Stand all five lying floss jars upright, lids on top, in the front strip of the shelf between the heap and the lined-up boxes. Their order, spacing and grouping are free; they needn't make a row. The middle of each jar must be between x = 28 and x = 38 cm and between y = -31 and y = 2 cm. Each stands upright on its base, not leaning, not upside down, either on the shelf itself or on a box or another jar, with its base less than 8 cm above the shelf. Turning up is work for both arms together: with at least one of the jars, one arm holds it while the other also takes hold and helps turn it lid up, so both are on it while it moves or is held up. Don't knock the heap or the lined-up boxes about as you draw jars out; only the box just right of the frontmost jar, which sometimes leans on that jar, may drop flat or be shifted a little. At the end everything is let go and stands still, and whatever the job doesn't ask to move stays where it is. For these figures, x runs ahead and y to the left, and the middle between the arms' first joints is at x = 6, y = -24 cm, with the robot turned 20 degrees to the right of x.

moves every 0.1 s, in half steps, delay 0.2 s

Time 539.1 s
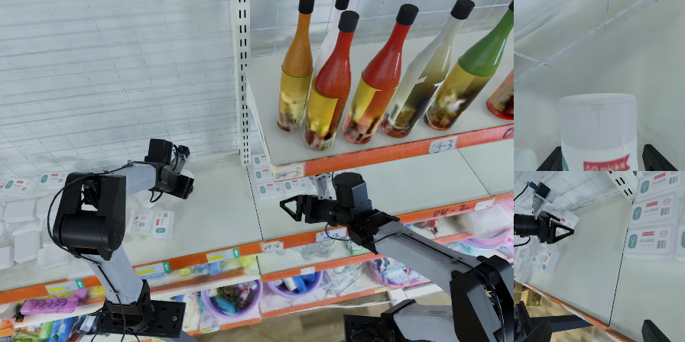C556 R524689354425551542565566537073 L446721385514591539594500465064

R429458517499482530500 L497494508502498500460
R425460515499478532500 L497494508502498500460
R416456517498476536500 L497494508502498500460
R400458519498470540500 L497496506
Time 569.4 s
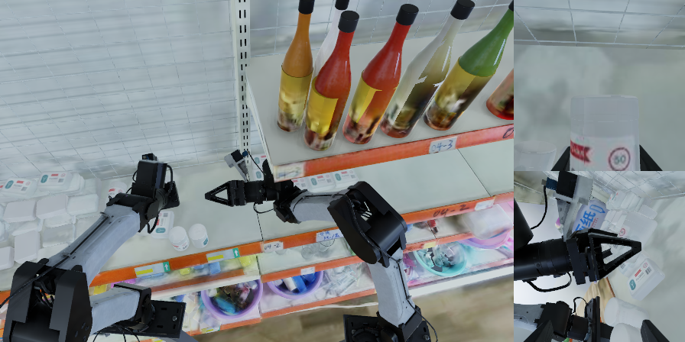C556 R473684358401507492502589546072 L441699366497578562599493513047

R484490522481498517500 L548448479522562499490
R477498515488500512500 L549454473520562499490
R474504512493500509500 L546456475518558499490
R476508510495500505500 L540462478516548498490
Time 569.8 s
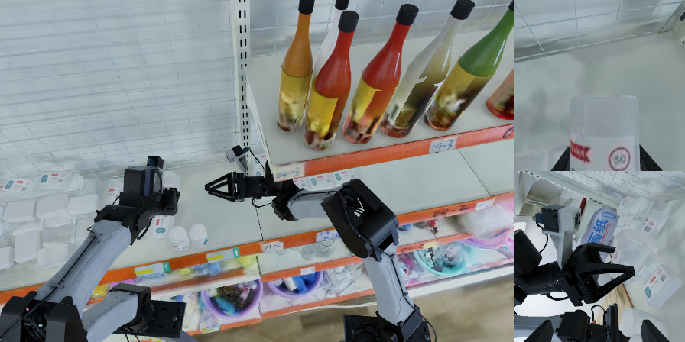C556 R472681361400498491495593536072 L446694363515574566599492486047

R476512509 L535466481514542498490
R477518505 L533468483514536498490
R477520503 L529468484515532496490
R477522505 L526466486517530497490
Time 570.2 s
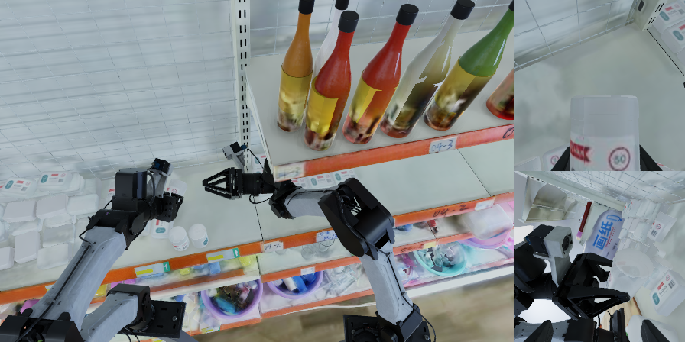C556 R470679362401496491493594534072 L450693360528572563594492467047

R479524505 L524466490515526496490
R479526507 L524468491515524496490
R481528507 L524468490515524496490
R482528509 L519466495515520496490
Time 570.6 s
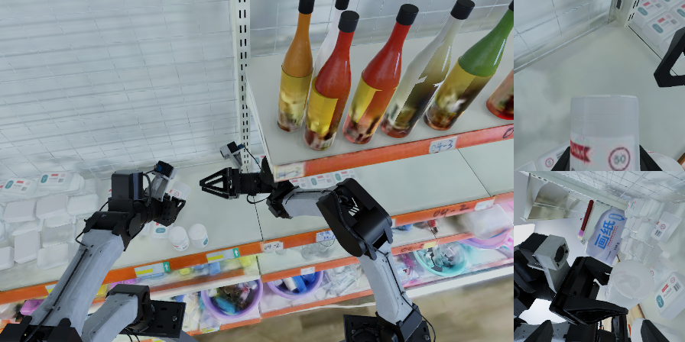C556 R469678361401495490492593535072 L452692357535571561590493456047

R484528510 L516468498515514496490
R486528510 L514468502513510496490
R486528510 L512468504513508496490
R486530510 L512468504513506496490
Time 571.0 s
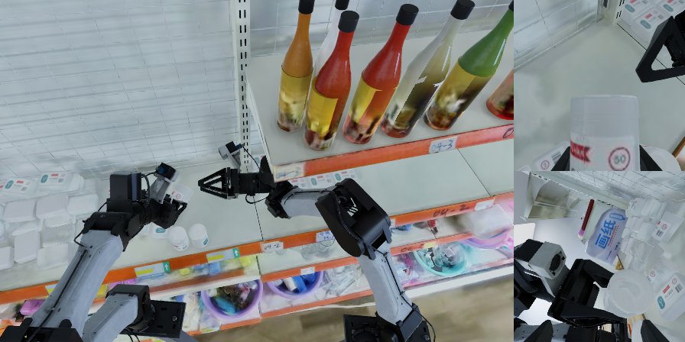C556 R468678361401495489491593535072 L453691356539570559587493451047

R489526506 L509468505513506496490
R493514503 L507470505510504498490
R497498504 L505478507509502497490
R500492502 L503482507506500499490
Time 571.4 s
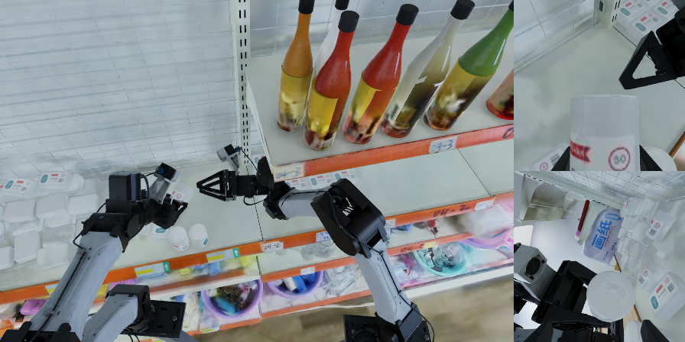C556 R467683362400496491493594533072 L454690356541568560586493449047

R502494502 L503484509
L501486508
L501490506
L499496504
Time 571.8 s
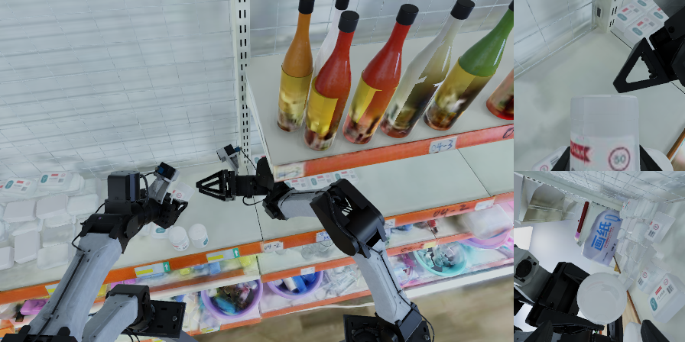C556 R466682362400496491493594533072 L454688356542567561586494449047

hold
hold
hold
hold
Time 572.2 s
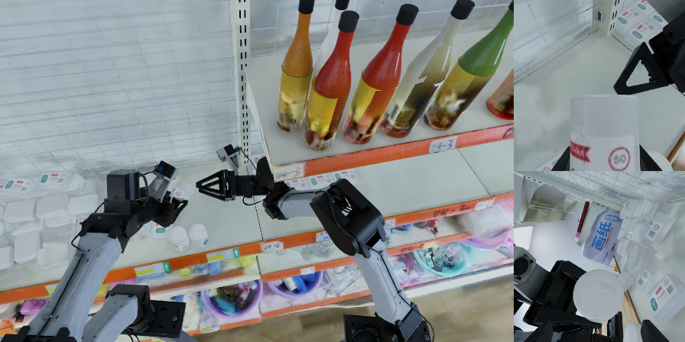C556 R466682362400496491493594534072 L454688357542567562586494449047

hold
R486502502498502498500
R469506503496504497500
R443504501
R426512495497502495500
R435516490495500495500
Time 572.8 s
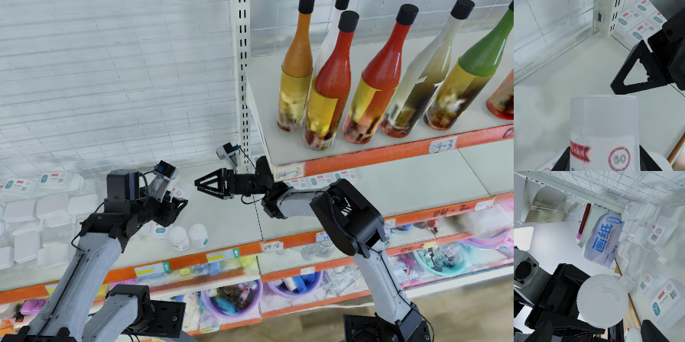C556 R463680363400494492492593535072 L454687357542566562586494449047

R453516491497500495500
R476518498497502495460
R489516504497502495460
R494510501498500498460 L498506498
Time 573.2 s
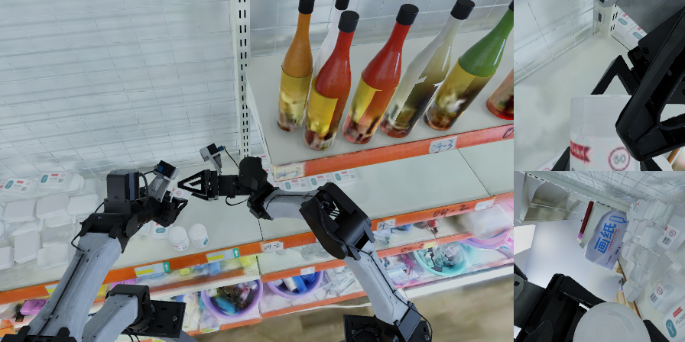C556 R455681362400495492492594534054 L454687357542566563586494449047

R494506497500498498460 L498506498
R494506497500498498460 L498506498
R494506497500498498460 L498506498
R498504498509498491490 L504506501507500495490
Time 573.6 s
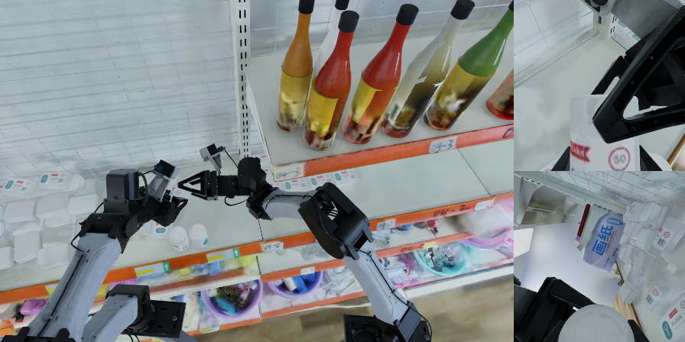C556 R455681362400495492492594534049 L454687357542566563586494449047

R502502498518500487490 L510506503516502490490
R507500497532500479490 L515504506529502482490
R512496498540502474490 L523498510540504478490
R516486500549502471490 L528488514546504475523
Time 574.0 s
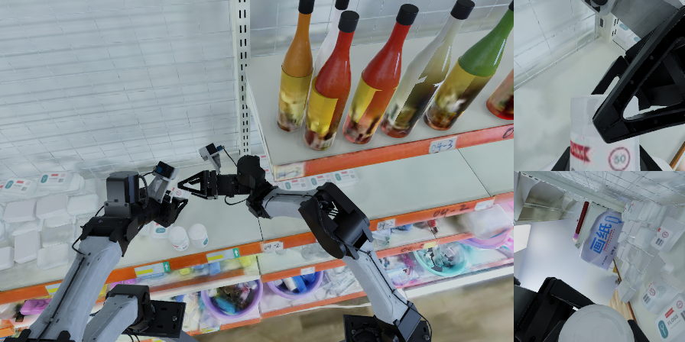C556 R455682362400499490495592539049 L454688357543561567587494450047

R518482501551502471490 L528482518550504475523
R516482502544502476490 L524480518542504478519
R514474500537502483490 L522472514537506481500
R512468502532502489490 L512462500524504488500
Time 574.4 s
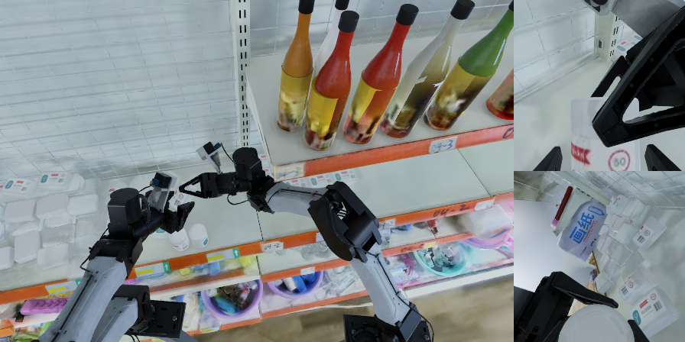C556 R456684362402515491507582556049 L456691359547543577587494450068

R512464502530502490490 L503466482513504494500
R516460500538500490490 L481472463498498502500
R524466500545500485490 L463480452487492508500
R537478498552500480490 L444502469473484516500
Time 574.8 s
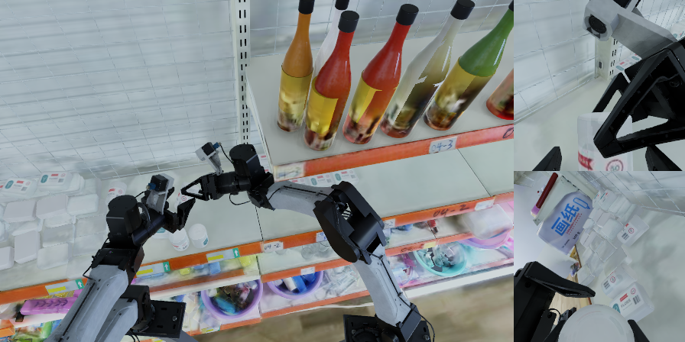C556 R457686362403524494514574566049 L456684358548532582587497451068

R547484497556500476490 L437528486460482520500
R555494496557498474490 L431558502450480523500
R563506496555498472490 L424564509449476527500
R567516498555500472490 L419554512455474529495
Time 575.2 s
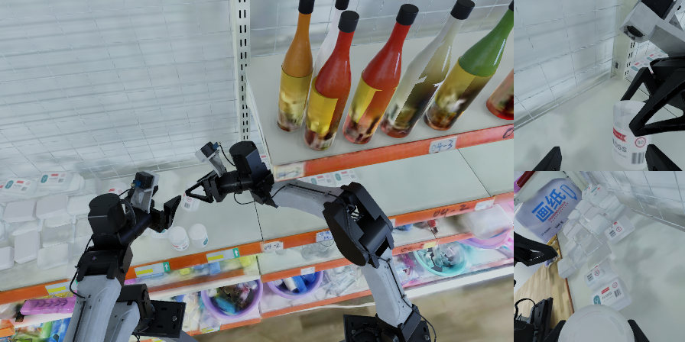C556 R462687362407536500521554581049 L446681357534544583592499462068

R569520497555500472490 L417540514461474530495
R564516490553500474490 L412534517463472531500
R559510483552500476490 L408532516463472533500
R543496486541500484490 L434526506472480524500
